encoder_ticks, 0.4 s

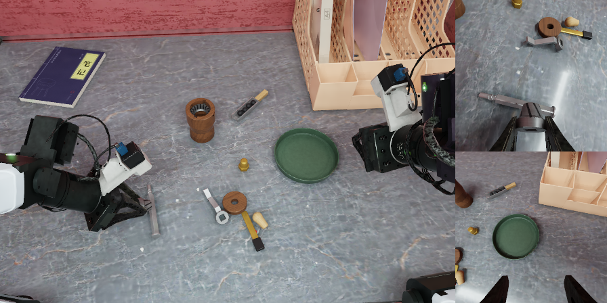R joints 7 51 41 -37 -6 -5, 266 -257 173, 67 18 -72, 25 -97 0, 56. L joints -12 76 32 -26 39 43, 218 150 61, 13 -68 -73, -90 -39 20, 30. Camera -117 4 714, 56 -3 -83, -5 -100 0
2124,2628,2519,1627,1985,1986,56,1908,2907,2414,1756,2491,2532,30

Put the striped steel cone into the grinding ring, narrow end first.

2124,2628,2519,1627,1985,1986,57,1834,2963,2609,1678,2382,2006,0
